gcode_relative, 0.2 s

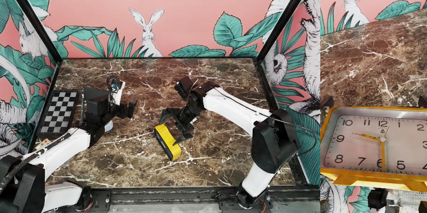R 226 -17 131, -30 59 -75, -85 -52 -6, 96. L 369 156 163, 82 -39 -43, -43 -90 0, 95. Camera -83 20 836, 52 -1 -85, -1 -100 0

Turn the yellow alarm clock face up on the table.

T2 G91 G1 X0.0 Y0.0 Z0.0 A0.0 B0.0 C0.0 S96.0
